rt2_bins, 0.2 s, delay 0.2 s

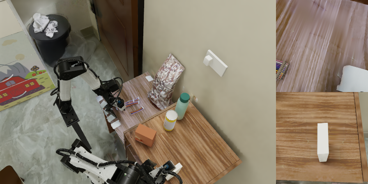R 220 -416 401, 71 3 -70, 4 -100 0, 94. L 278 79 56, 17 -68 -71, -96 -28 4, 70. Camera 46 -520 1285, 28 46 -84, 85 -52 0

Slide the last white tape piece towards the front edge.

0 128 128 128 128 128 128 0 145 138 130 128 128 147 64
